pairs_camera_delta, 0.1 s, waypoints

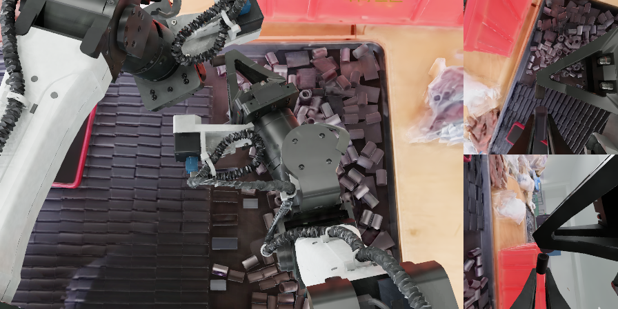R 3 -109 697, -46 -83 32, 4 -38 -92, 11. L -51 -99 681, 30 5 95, 37 92 -16, 15. Camera 787, -5 -30 -95

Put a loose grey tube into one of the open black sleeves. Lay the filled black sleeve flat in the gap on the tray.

R: position x=+0 y=+0 z=-2 rotation rx=+0.0 ry=-0.1 rz=+0.1 grip=-11 | L: position x=+0 y=+0 z=+0 rotation rx=-0.4 ry=+0.2 rz=+0.4 grip=-15
